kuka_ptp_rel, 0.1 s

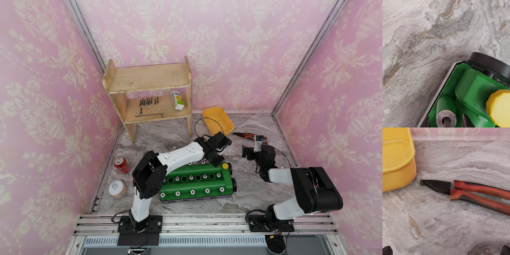R joints 3 87 22 39 1 2, 380 -289 89, 90 3 -44, 2 -100 -2, 95. L joints -53 112 90 -42 0 0, 283 -70 119, 26 -35 -90, -80 -60 0, 29. Camera -122 66 885, 63 0 -77, 0 -100 0

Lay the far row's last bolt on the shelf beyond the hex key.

L: PTP_REL {A1 0.02, A2 -0.05, A3 -0.01, A4 -0.03, A5 0.00, A6 0.01}
L: GRIP(29.6)
